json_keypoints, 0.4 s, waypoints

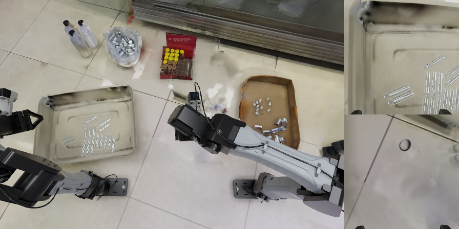R 200 -26 196, 41 22 -89, 12 -98 -19, 66. L 220 529 197, 47 -14 -87, 13 -96 23, 67. Camera -4 3 851, 35 4 -94, 1 -100 -3
{"right": {"points": [150.5, -52.6, 302.1, 194.5, 15.7, 203.9, 204.8, -68.5, 187.8]}, "left": {"points": [163.7, 546.0, 302.0, 225.5, 487.1, 207.1, 214.1, 570.8, 187.4]}}

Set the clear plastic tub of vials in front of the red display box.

{"right": {"points": [128.6, 94.3, 248.6, 173.8, 170.0, 158.2, 183.9, 96.1, 135.1]}, "left": {"points": [156.6, 619.1, 244.3, 221.7, 558.8, 154.6, 211.3, 632.4, 131.5]}}
